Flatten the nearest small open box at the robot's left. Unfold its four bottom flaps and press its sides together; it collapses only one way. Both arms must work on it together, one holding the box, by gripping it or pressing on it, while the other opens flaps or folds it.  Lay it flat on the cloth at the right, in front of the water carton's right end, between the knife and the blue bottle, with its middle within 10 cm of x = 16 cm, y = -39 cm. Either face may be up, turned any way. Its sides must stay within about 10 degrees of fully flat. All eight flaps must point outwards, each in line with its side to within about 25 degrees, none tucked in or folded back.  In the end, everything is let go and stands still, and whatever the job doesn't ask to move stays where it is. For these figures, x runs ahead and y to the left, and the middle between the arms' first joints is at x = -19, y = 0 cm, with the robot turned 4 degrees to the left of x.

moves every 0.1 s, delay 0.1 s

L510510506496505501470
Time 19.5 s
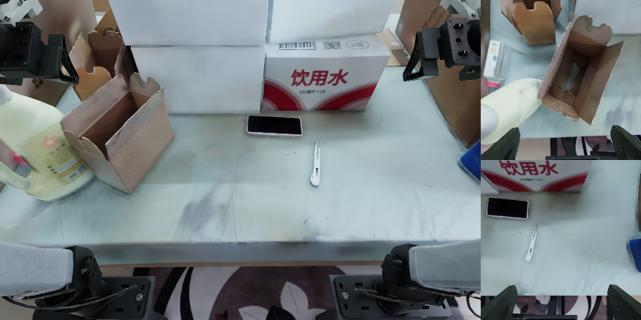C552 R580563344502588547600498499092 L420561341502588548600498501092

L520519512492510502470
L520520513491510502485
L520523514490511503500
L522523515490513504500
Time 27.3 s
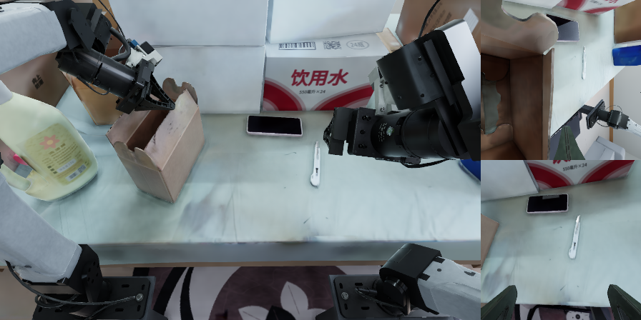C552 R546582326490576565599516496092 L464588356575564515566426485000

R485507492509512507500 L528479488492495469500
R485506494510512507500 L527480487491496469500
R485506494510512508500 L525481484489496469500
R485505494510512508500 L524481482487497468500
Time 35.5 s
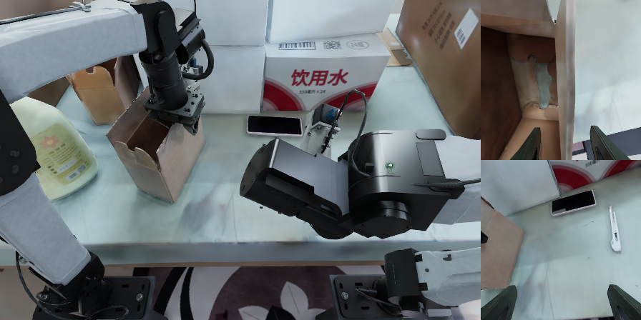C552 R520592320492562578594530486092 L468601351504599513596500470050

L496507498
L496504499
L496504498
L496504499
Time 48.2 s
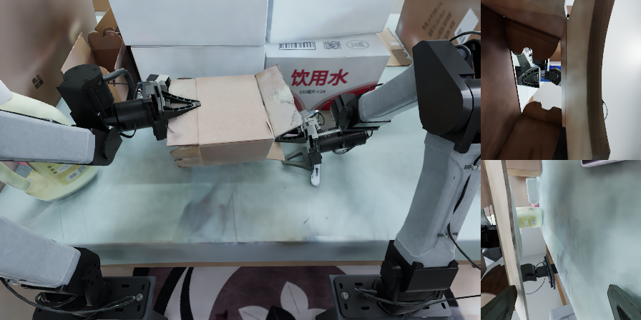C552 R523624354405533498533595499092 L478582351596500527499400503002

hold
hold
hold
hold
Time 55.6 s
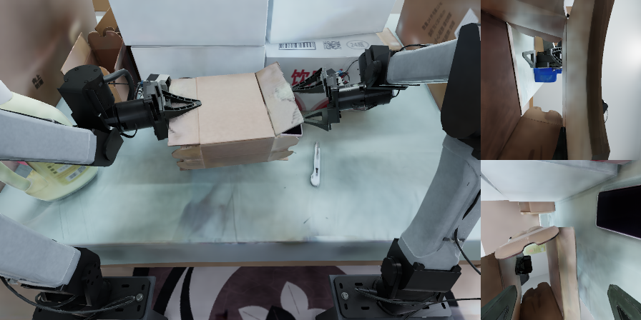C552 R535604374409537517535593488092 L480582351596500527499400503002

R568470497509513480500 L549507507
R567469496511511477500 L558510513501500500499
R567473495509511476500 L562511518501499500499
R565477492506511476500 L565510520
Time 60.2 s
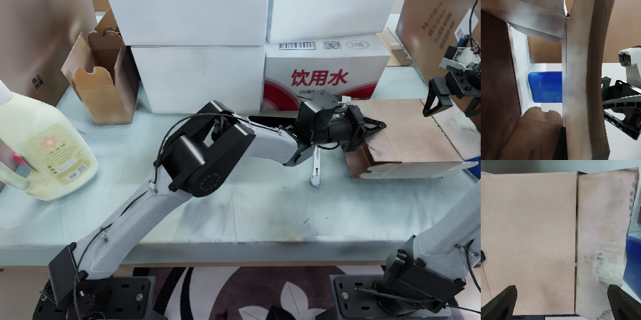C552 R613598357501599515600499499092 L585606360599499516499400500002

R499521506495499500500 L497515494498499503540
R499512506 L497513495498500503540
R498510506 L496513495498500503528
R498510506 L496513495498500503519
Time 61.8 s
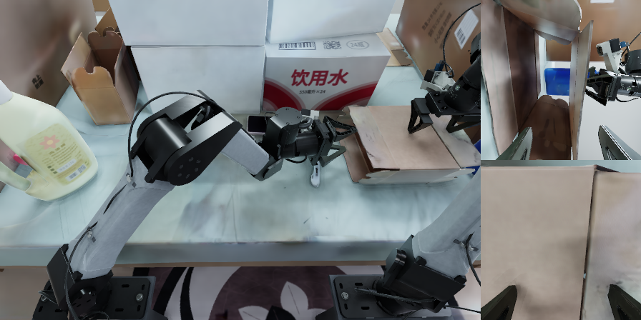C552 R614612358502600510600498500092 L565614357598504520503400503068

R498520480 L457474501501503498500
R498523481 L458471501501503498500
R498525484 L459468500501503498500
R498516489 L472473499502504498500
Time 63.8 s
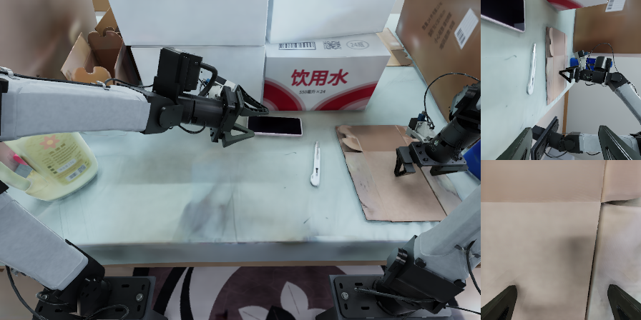C552 R612637344503600508600497501092 L509594350591539517539408505068

R501501499 L487478502506503500500
L490476504506502499500
L492476504505502498500
L492476504505502498500
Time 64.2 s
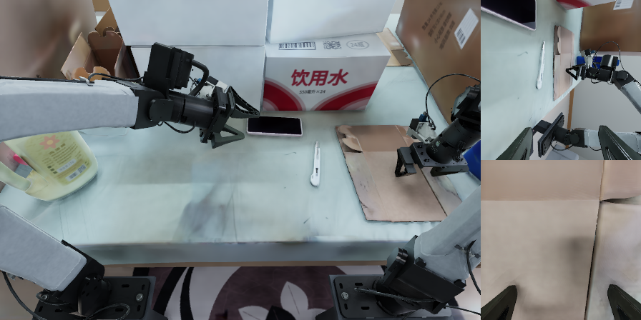C552 R613637344502600509600498501092 L504594348589543516543410504068

L493477504505502498500
L493477504505502499500
L495478504504502498500
L497478505505502497500
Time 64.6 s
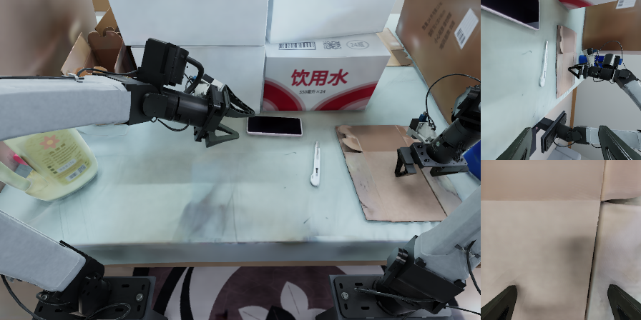C552 R613637344501600509600499501092 L502593348588546516546411503068

L499480505504501496500
L500481505503501496500
L500481504503501496500
L500481504503501496500
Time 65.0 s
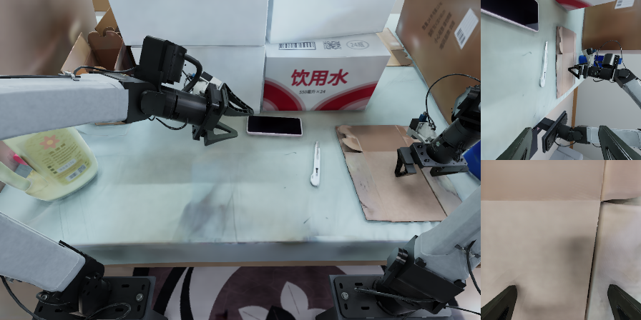C552 R613637344501600509600499501092 L501592348588545516546411502068

L500484503502501497500
L500490502
L500496501
hold
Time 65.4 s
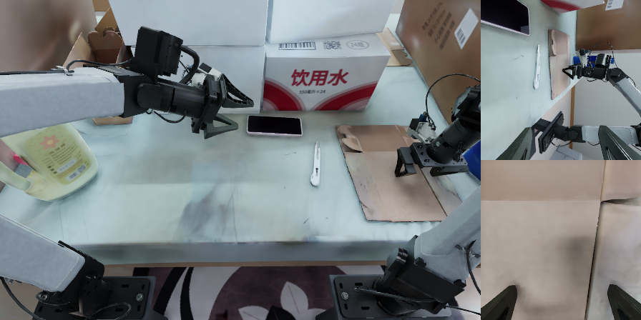C552 R613637344501600509600499501092 L501587349589542517543410499068

hold
R501481500
R501462500
R499443507504500498500
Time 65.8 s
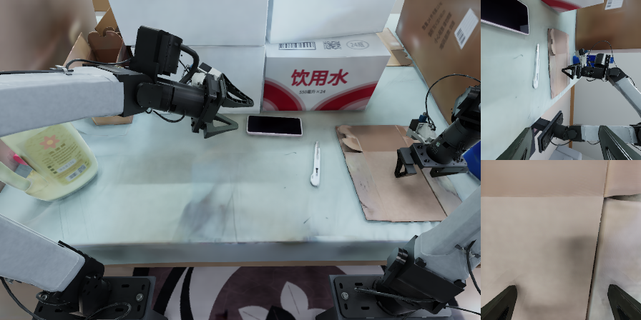C552 R611636342499600506600501501092 L501587349589542516543410499068

R502428522512500495500
R499421526515501494500
R494423524515501495500
R490426523514500496500
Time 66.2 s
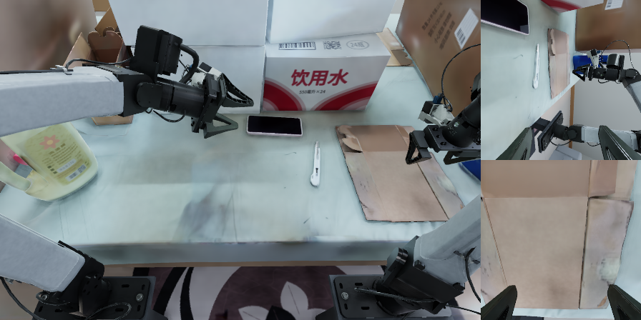C552 R611619344500600509600500500092 L501587349589542516543410499068

R488427522514500497500
R488426521514500497500
R487425520515500497500
R489443515512500497500
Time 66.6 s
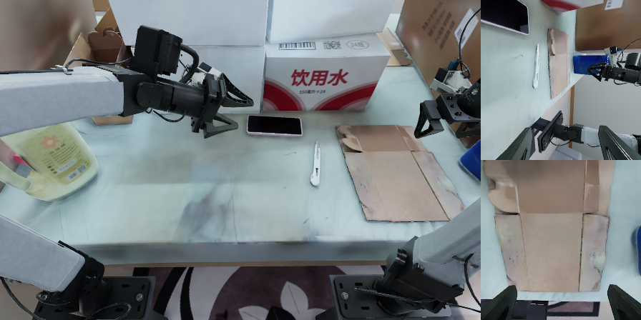C552 R608601348500599517600500500092 L501587349589542516543410499068

R492462510510501498500
R494477505506501499500
R495481504505500499500
R495481504505500498500
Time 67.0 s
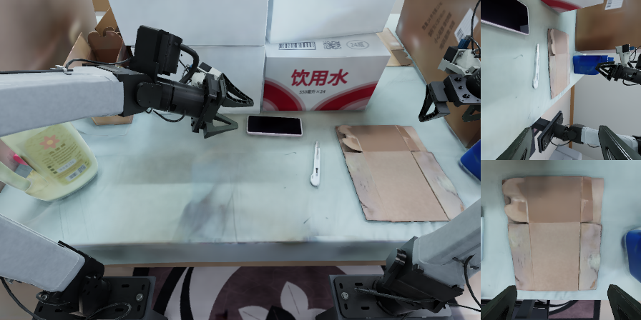C552 R607594350501598522600499500092 L501587349589542516543410499068

R496481504505499498500
R496484503505499498500
R498488501503500499500
R498494501
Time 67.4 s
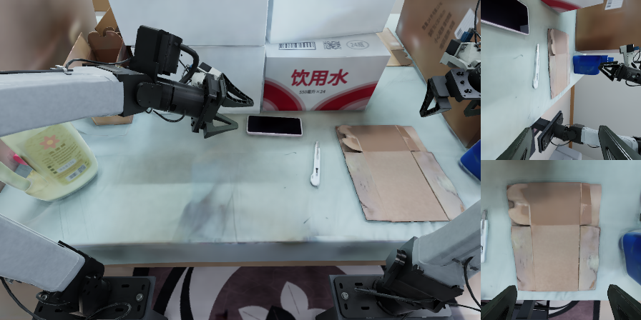C552 R606590351502597525600498500092 L501587349589542516543410499068

hold
hold
hold
hold
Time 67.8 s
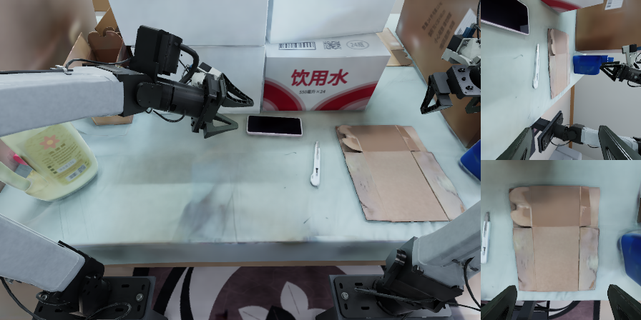C552 R606589352503596526600497500092 L501587349589542516543410499068

hold
hold
hold
hold
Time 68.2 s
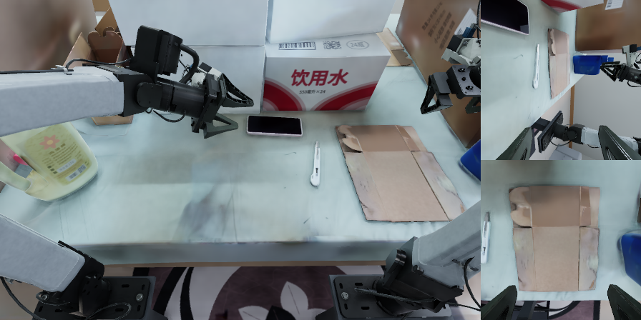C552 R606589352503596526600497500092 L501587349589542516543410500068

hold
hold
hold
hold
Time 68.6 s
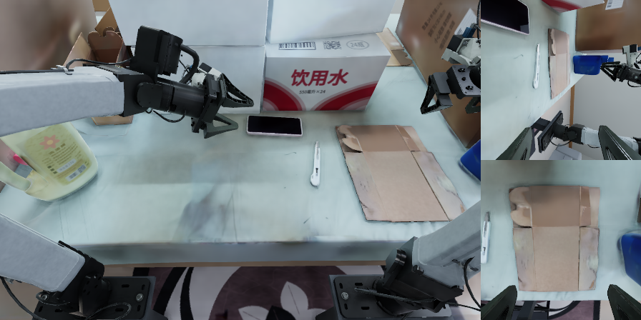C552 R606589352503596526600497500092 L501587349589542516543410500068

hold
hold
hold
hold
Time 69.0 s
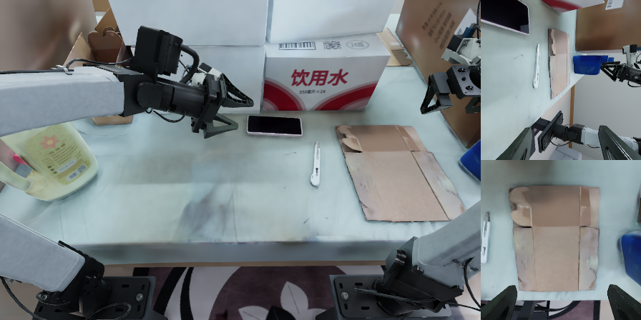C552 R606589352503596526600498500092 L501587349589542516543410500068

done
